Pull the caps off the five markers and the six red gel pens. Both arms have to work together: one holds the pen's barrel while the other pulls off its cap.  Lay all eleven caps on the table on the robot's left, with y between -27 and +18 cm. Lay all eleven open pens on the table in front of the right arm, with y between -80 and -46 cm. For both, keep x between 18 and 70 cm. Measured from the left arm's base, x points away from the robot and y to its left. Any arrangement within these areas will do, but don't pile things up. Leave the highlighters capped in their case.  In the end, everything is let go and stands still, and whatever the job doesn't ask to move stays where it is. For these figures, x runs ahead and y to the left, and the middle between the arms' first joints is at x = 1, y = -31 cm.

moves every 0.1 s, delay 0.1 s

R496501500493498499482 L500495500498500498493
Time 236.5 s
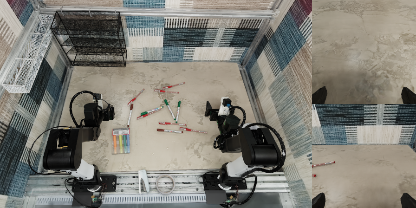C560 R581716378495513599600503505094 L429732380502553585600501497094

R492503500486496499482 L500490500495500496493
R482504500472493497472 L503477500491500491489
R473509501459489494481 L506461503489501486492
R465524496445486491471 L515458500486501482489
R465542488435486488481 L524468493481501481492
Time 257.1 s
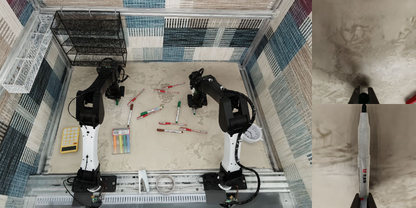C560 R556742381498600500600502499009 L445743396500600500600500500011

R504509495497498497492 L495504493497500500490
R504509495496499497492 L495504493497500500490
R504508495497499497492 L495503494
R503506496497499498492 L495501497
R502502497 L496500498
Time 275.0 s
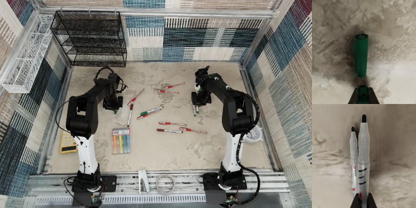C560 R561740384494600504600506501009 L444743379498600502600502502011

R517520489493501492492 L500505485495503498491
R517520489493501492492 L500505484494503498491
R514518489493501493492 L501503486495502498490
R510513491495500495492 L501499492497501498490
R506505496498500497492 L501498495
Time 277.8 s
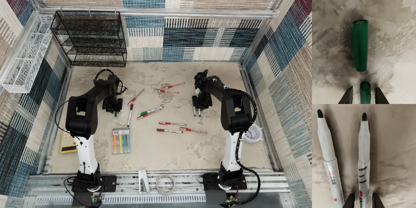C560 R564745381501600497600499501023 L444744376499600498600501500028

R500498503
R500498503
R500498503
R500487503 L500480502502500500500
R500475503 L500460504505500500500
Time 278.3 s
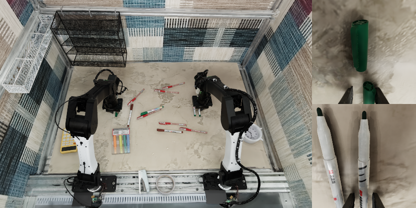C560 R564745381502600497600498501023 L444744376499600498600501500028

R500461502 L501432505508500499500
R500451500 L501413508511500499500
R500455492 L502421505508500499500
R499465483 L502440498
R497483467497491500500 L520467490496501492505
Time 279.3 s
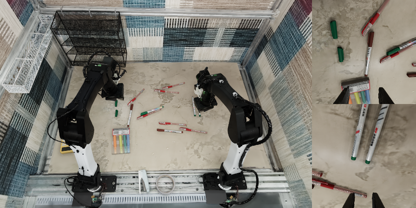C560 R563727367502600497595499530023 L457710376522597506597478500038

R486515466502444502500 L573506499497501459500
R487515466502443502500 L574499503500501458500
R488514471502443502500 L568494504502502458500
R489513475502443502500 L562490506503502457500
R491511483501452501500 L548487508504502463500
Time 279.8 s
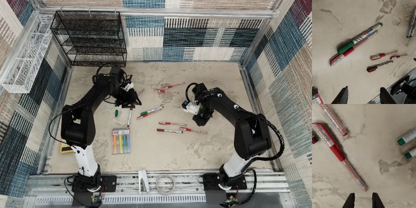C560 R559731352502600497556501583023 L480717371561579498579439505041

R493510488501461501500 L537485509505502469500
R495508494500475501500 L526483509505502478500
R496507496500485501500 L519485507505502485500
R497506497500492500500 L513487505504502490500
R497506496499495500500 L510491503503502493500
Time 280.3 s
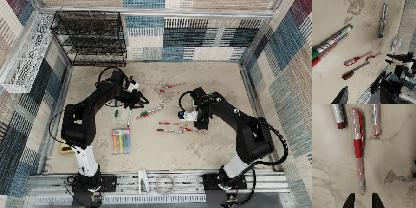C560 R557732350501600499522500598023 L488715373580560500560420505041

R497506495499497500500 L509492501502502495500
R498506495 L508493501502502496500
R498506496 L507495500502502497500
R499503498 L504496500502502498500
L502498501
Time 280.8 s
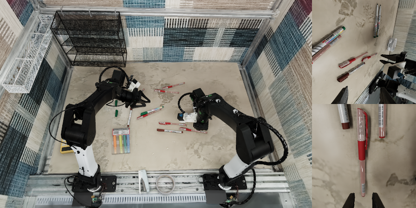C560 R556733349502600499519501598023 L491714373582557500557418503041

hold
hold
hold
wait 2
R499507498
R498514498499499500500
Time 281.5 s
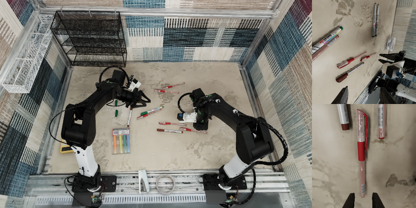C560 R556733349502600499518501598023 L491713373583556500556417502041

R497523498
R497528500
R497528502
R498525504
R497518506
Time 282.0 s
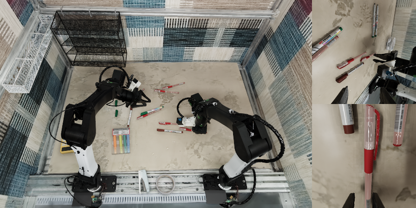C560 R556741347502600498517502598023 L491713373583556500556417501041

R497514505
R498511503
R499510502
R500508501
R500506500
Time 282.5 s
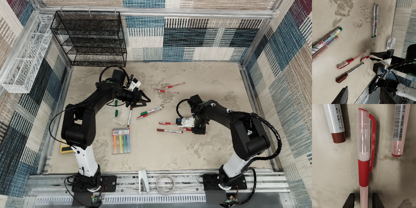C560 R556745348501600500517500598023 L491713373583556500556417501041

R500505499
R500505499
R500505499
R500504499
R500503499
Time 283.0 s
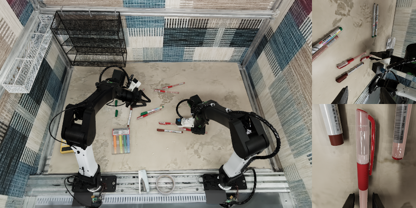C560 R555745348501600499517500598023 L491713373583556500556417501041

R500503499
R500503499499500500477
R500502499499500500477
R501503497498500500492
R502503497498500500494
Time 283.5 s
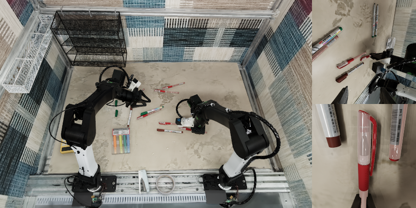C560 R555745349501600500517500598008 L491713373583556500556417501041

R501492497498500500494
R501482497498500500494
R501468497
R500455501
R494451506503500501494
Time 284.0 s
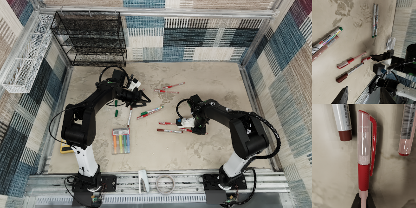C560 R556743347502600495517504598008 L491713373583556500556417501041

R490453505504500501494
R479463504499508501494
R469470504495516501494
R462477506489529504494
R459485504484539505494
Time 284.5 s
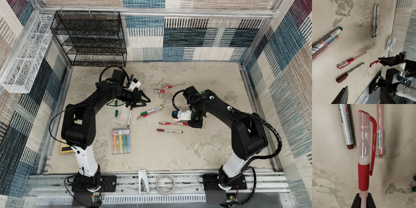C560 R547731351500600494522505597008 L491713373583556500556417501041

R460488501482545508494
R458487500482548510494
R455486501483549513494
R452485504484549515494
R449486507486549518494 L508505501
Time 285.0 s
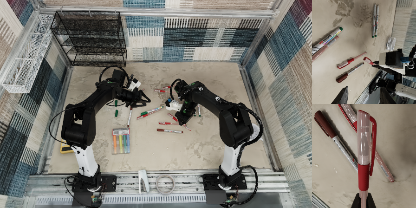C560 R533731352482596478565528570008 L491713373583556500556417501041

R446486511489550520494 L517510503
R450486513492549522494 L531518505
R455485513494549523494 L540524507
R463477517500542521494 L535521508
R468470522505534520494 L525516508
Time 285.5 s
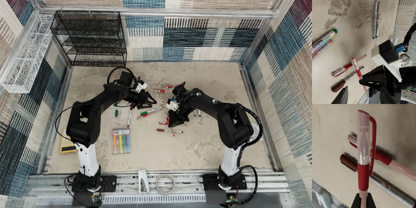C560 R519735350455587479586548517008 L500718373582556498557418501041

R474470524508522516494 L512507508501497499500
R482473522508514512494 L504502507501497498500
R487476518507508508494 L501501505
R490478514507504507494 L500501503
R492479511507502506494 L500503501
